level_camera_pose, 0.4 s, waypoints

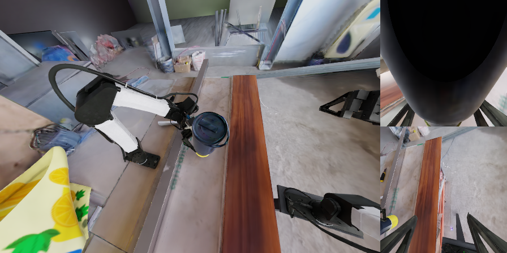R 400 282 207, -2 75 66, 95 22 -22, 91. L -4 429 202, 58 21 -79, -81 1 -59, 83. Camera 551, -11 82 57, 99 13 0
R600570302498575566595522478091 L499607301558521421419501441083

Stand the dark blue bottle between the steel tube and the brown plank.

R600570302498576566595522478092 L498607298554514417417497445060
